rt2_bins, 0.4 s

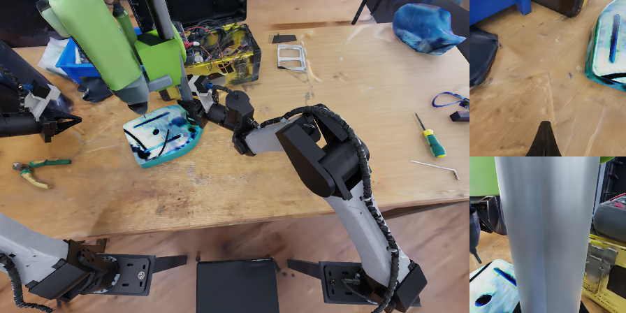R 456 164 105, 41 91 7, 91 -41 0, 31. L 396 483 77, 57 -54 -62, -68 -73 2, 0. Camera 61 -2 557, 43 2 -90, 3 -100 -1

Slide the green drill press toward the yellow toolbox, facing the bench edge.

0 124 125 126 126 128 136 255 128 128 128 128 128 128 255
